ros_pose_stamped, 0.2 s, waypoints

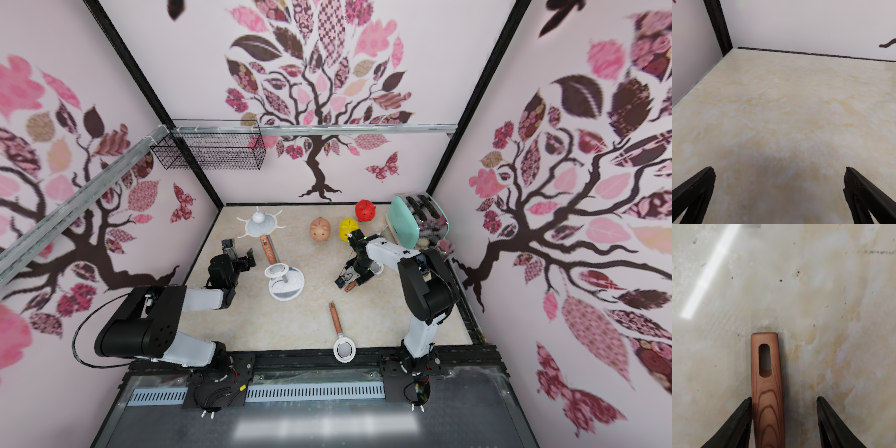R 285 -145 24, -7 19 -98, 81 58 6, 48. L 387 335 84, 91 17 -37, 18 -98 -2, 95. Camera -58 -59 799, 64 -2 -77, -2 -100 0
right_pose: {position: {x: 0.2850, y: -0.1450, z: 0.0238}, orientation: {x: -0.451, y: -0.887, z: -0.071, w: 0.076}}
right_gripper: {position: 0.0482}
left_pose: {position: {x: 0.3868, y: 0.3354, z: 0.0841}, orientation: {x: -0.824, y: -0.068, z: -0.560, w: 0.057}}
left_gripper: {position: 0.0952}

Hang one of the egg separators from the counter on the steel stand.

right_pose: {position: {x: 0.2815, y: -0.1497, z: 0.0166}, orientation: {x: -0.453, y: -0.887, z: -0.051, w: 0.077}}
right_gripper: {position: 0.0481}
left_pose: {position: {x: 0.3868, y: 0.3355, z: 0.0841}, orientation: {x: -0.824, y: -0.068, z: -0.560, w: 0.058}}
